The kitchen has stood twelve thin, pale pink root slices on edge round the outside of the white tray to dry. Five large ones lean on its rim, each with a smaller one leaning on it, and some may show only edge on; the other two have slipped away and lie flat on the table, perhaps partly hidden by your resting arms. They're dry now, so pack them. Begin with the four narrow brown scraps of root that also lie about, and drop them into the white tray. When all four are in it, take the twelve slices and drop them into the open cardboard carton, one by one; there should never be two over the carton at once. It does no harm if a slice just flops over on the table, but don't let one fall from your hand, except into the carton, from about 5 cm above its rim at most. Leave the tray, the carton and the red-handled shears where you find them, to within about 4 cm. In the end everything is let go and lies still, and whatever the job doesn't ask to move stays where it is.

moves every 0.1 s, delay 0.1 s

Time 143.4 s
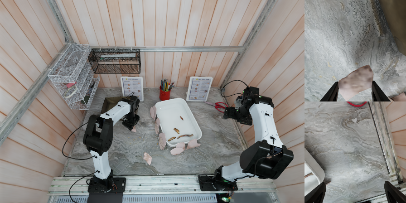C551 R618674355508597524594501465094 L466706363499600500553501585051

L468438536504499503490
L465458545506499503490
L463473553507498503490
L465495561510500501490
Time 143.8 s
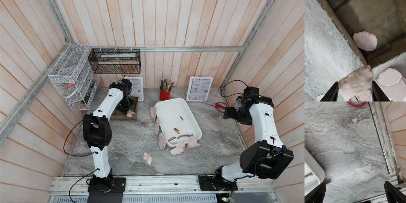C551 R618674355508597524594501465094 L458687380500599511550490586051

L468510569513501499490
L475535554508503500490
L481550544504505501490
L489547527501505501490
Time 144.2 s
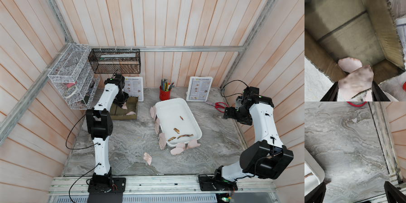C551 R618674355508597524594501465094 L448694398499598518550485586051

L492539517499505501490
L494519510501503500524
L495505507502502500524
L496498505503501500521
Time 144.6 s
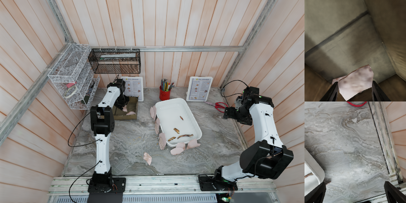C551 R618674355508597524594501465094 L446707402499599514554488584062

L497497504
L497497503
L497497502
L497497501
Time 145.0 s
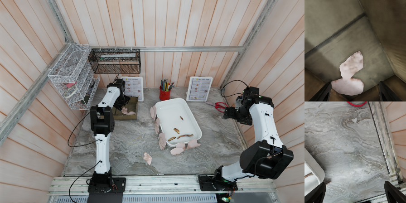C551 R618674355508597524594501465094 L446708403499599516554487583073

L498497501
L499497500
L500496500
L500496500
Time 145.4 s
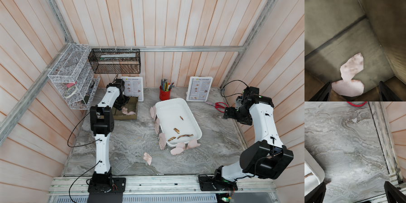C551 R618674355508597524594501465094 L445708403499599516554487583073

L501496500
L500496500
L500496500
L500496500
L500495501
L500495501
L500496501
L500496501
L500496501
L500497501
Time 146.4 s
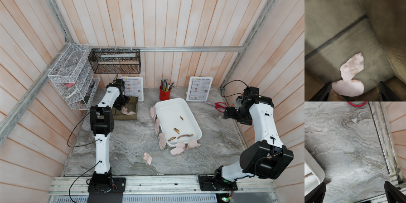C551 R618674355508597524594501465094 L445708403499599516554487583073

hold
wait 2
L505484491497501500500
L509469482495502500500
L518455470495505501500
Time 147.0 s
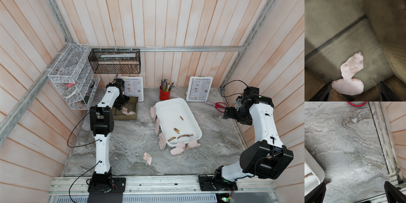C551 R618674355508597524594501465094 L445706403499599516554487583073

L524449458495508501500
L534462449498514501500
L540479445500519502500
L541505437497522502500
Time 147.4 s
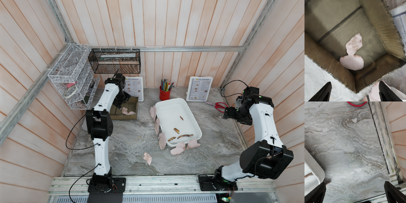C551 R618674355508597524594501465094 L451689392501599517561486578073

L541519441497523502500
L539526442497524503500
L539526442497524502500
L539524441498525502500
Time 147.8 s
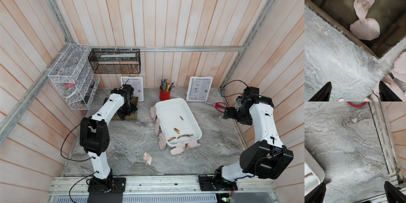C551 R618674355508597524594501465094 L463693369502599511578492562073

L539522440498525502500
L538523439498524502500
L537524438497524502500
L536525438497523502500
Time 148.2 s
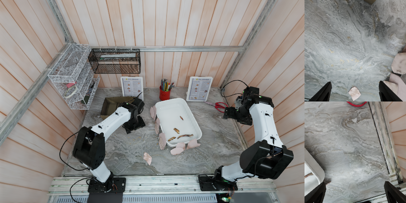C551 R618674355508597524594501465094 L476698348503600508592494539073

L536525437496523502500
L535524437496522502500
L534524437496520503500
L525521449496514503500
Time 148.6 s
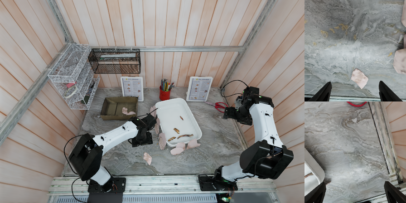C551 R618674355508597524594501465094 L488704327503600504599497511073

L516520461496509504500
L506515479497502503500
L500512489498499503500
L498510494498498503500
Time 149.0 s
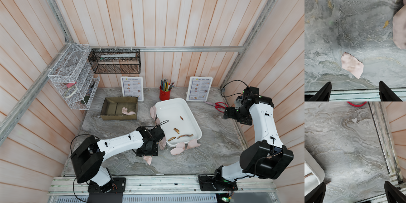C551 R618674355508597524594501465094 L494707316503600502600497499073

L497509494498499503500
L497509494497499504500
L497509494497499504500
L497509495498499504500
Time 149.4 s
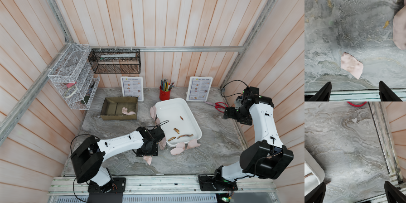C551 R618674355508597524594501465094 L494707316503600502600497499073

L496508496498499503500
L497506497
L498502499
L500501501
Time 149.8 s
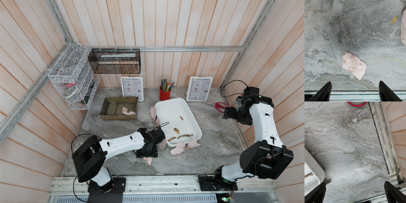C551 R618674355508597524594501465094 L493709314500600500600500500073

hold
hold
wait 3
L502508502501501499500
L504517504501502498500
